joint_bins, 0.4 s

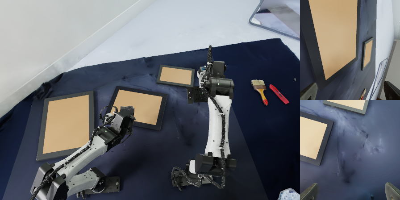R joints -13 78 99 -83 -7 -11, 282 -274 308, 48 1 -88, 0 -100 -1, 93. L joints -41 64 41 -16 -20 -106, 289 57 167, 77 -21 -60, 57 -16 80, 93. Camera -172 -28 982, 56 -3 -83, -8 -100 -2

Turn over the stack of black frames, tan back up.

128 128 128 128 128 128 255 128 128 128 128 128 128 255
